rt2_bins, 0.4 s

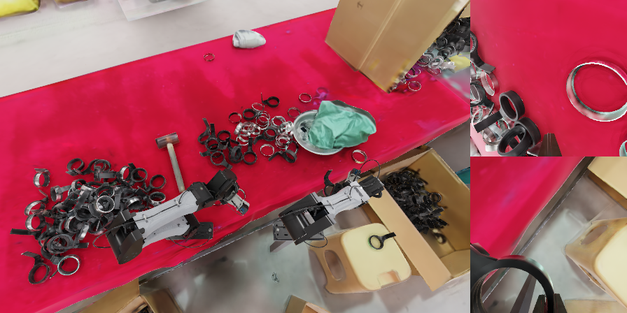R 136 -414 72, 38 -21 -90, -47 -88 1, 8. L 159 32 94, 41 -47 -78, -50 60 -62, 0. Camera -173 36 978, 48 0 -88, -1 -100 0

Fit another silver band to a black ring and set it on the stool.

0 100 96 110 129 129 97 255 126 129 129 128 128 129 255
